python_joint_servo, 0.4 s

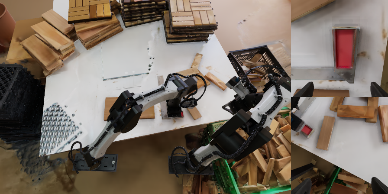R joints -50 94 85 -81 -30 -90, 252 -395 195, 38 34 -86, 65 -76 -1, 84. L joints -55 134 117 -72 1 31, 264 -146 64, 0 -2 -100, -100 -8 0, 80. Camera -92 -32 871, 47 3 -88, 3 -100 -2
right.servo_j([-0.871, 1.649, 1.483, -1.420, -0.531, -1.572])
right.gripper.move(0.084)
left.servo_j([-0.959, 2.340, 2.041, -1.256, 0.009, 0.536])
left.gripper.move(0.080)

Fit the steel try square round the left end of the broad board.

right.servo_j([-0.880, 1.647, 1.512, -1.466, -0.590, -1.602])
left.servo_j([-0.961, 2.356, 2.029, -1.256, 0.003, 0.525])
